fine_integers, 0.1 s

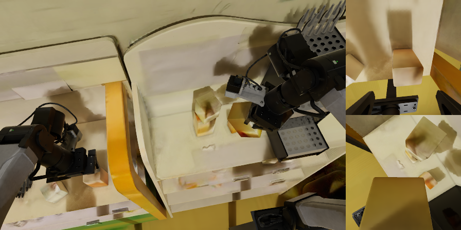R 248 -207 242, 17 34 -92, 85 -53 -3, 48. L 209 274 128, -1 -12 -99, 1 -99 12, 88. Camera -7 1 777, 48 -2 -88, -14 -99 -5
24774,-20718,24244,-25212,-13945,-4779,4791,20889,27388,12795,30213,142,-231,8803

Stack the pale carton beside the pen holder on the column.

28816,-17431,29658,-24735,-10814,-9147,3055,20894,27384,12790,30214,139,-224,8734
